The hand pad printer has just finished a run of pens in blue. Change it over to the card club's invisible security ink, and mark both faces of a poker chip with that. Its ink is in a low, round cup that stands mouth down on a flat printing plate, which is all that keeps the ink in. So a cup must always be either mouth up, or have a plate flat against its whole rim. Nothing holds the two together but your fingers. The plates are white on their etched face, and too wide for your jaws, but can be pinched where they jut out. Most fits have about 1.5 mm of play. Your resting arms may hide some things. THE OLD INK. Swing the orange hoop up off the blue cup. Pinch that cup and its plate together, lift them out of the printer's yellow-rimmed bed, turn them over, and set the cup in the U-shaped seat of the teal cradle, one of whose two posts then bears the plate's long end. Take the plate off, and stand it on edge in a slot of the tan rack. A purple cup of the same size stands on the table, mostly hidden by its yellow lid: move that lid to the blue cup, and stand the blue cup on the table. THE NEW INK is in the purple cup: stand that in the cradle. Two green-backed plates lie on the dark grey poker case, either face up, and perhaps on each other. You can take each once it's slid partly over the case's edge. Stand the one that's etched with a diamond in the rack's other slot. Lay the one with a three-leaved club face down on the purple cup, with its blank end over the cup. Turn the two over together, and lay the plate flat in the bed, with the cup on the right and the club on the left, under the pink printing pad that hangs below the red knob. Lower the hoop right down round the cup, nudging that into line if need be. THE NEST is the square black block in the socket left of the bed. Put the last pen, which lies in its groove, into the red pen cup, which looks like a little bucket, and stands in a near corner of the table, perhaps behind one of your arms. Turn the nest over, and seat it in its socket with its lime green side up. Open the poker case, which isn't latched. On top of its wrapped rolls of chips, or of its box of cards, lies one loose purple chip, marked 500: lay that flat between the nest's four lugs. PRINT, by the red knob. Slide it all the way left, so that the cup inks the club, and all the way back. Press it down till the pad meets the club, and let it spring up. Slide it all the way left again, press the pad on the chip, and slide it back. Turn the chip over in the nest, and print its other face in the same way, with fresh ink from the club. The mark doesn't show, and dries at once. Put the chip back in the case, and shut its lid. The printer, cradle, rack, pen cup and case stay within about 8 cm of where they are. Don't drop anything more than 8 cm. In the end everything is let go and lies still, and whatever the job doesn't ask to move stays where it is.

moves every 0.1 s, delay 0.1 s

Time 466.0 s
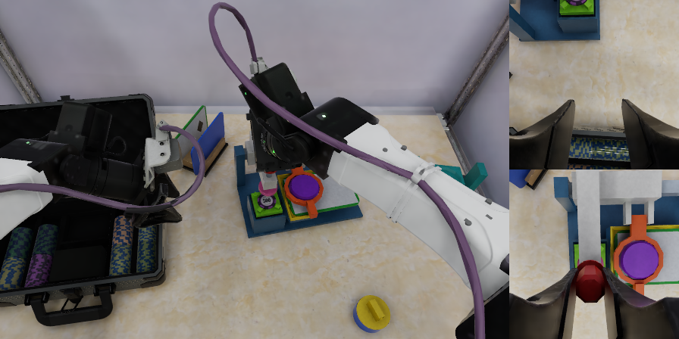C553 R510629354487572568598500518022 L470638333579558518521501402046

R497499501
R497499501
R496504501
R497507501
R496518500
R496528500
R495539500
R494548499497498499490
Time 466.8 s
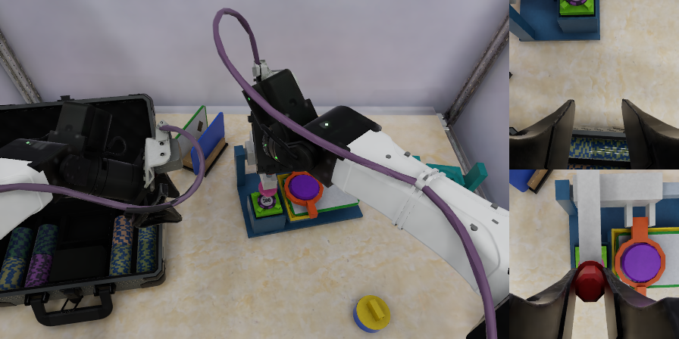C553 R510630354486569571598502518022 L470638333579558518521501402046

R494553498496498498490
R493555498496498498490
R493555498495497498490
R493559497492497497490
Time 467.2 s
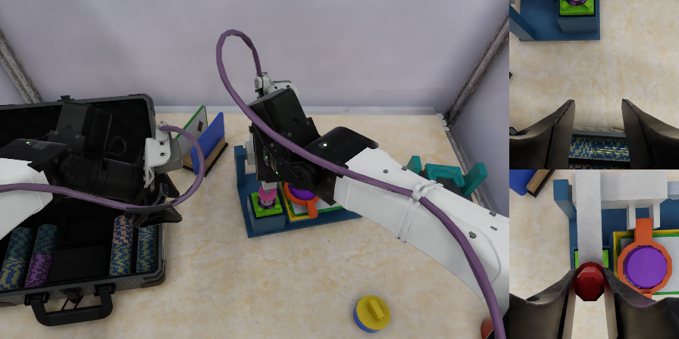C553 R510633355485565574598503518022 L470638333579558518521501402046

R493554497490497496490
R493550497489497496490
R494538497488497495490
R495526497488497495490
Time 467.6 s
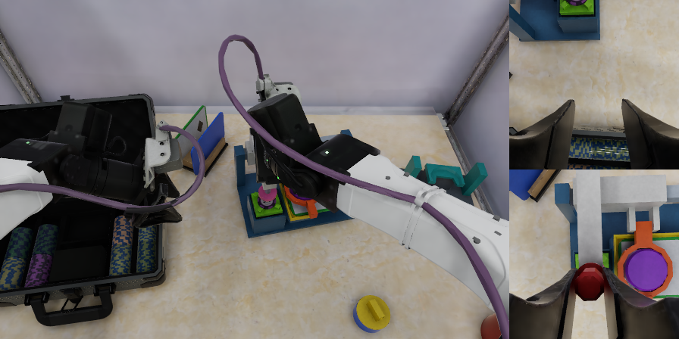C553 R509633355484563576598503518022 L470638333579558518521501402046

R496514498488497495490
R497501498489497496490
R498495497489498496490
R499493498490498496490
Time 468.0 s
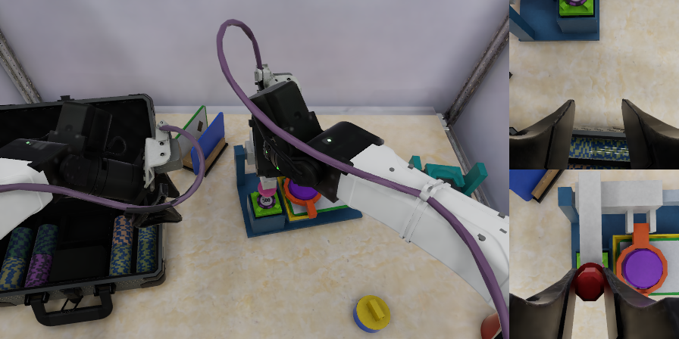C553 R509629355484565575598503518022 L470638333579558518521501402046

R499493498491498497490
R500488498494498498490
R500488498496499499490
R500488498
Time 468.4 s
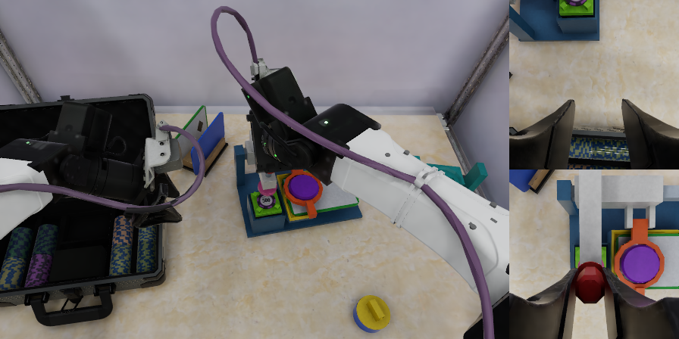C553 R509629355485570570598501519022 L470638333579558518521501402046

R500488498
R500488498
R505489499
R511490500
